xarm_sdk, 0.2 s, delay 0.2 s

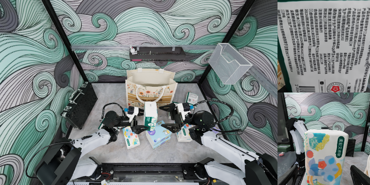R 203 -60 312, 1 99 17, 100 0 -1, 94. L 204 8 271, -1 -99 14, -100 1 4, 81. Camera -58 59 802, 65 0 -76, 0 -100 0
right.set_servo_cartesian([203.0, -60.0, 312.1, -4.9, -80.1, -85.4])
right.set_gripper_position(848)
left.set_servo_cartesian([203.7, 8.0, 271.3, 17.0, -81.5, 72.4])
left.set_gripper_position(732)

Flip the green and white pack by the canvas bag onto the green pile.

right.set_gripper_position(850)
left.set_servo_cartesian([203.7, 9.5, 279.1, 6.3, -80.9, 83.6])
left.set_gripper_position(369)
